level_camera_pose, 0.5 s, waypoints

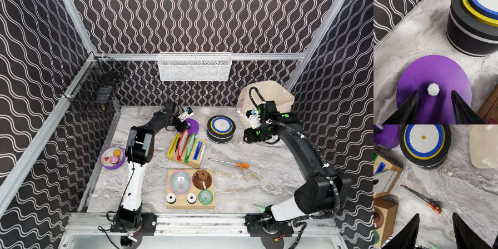R 298 670 459, -16 93 34, 96 7 26, 52. L -9 812 660, 61 72 34, 49 0 -87, 52. Camera 870, -1 77 63, 100 1 0
R575667365484593534596507526052 L498703415561572534549500413052

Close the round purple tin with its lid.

R575668365484593534596507526053 L500706417561571535550501413051
